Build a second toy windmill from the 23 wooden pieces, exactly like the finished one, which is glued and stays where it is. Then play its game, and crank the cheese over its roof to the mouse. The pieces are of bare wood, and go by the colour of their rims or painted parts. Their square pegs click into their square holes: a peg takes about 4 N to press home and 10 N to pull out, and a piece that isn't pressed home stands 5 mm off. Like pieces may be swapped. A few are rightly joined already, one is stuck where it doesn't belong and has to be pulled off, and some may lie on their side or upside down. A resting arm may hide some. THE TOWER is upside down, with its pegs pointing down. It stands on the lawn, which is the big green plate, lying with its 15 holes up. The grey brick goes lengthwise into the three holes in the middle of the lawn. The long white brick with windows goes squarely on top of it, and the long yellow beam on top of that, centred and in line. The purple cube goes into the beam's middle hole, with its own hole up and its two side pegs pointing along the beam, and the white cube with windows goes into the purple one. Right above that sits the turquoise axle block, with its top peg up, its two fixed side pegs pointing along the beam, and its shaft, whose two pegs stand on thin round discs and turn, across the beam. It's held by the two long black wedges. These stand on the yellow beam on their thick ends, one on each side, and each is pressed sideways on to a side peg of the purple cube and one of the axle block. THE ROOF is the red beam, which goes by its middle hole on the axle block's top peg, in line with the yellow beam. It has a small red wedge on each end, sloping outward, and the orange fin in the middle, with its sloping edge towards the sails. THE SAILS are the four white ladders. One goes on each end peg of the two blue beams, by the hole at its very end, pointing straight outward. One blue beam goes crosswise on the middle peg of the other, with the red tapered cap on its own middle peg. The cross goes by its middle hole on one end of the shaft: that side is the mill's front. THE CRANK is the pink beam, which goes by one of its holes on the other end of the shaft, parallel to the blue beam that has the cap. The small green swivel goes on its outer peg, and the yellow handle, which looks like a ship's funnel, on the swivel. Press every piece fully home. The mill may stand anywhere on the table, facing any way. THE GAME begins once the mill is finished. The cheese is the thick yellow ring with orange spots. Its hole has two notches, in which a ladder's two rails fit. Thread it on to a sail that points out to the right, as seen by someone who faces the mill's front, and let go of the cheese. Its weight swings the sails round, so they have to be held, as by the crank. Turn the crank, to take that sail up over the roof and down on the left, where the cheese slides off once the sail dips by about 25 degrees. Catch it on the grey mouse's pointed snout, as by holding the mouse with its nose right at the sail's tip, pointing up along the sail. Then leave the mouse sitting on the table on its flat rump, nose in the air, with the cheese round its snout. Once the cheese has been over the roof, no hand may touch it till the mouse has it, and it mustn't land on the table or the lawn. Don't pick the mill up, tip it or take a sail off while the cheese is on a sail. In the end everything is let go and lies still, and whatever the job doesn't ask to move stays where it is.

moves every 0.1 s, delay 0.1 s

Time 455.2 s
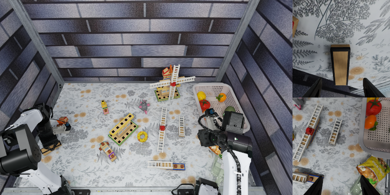C551 R568671335490582556598500517058 L373710338480597484565500424066

L497518498
L496516499
L497516499
L498517498
L498516498
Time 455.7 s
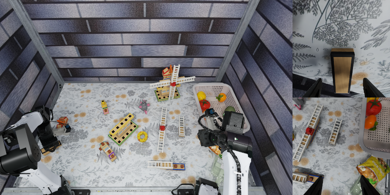C551 R568671335490582556598500517058 L371714338480597485565502424066

L499513497
L499510498
L500508498
L500508498
L501508497
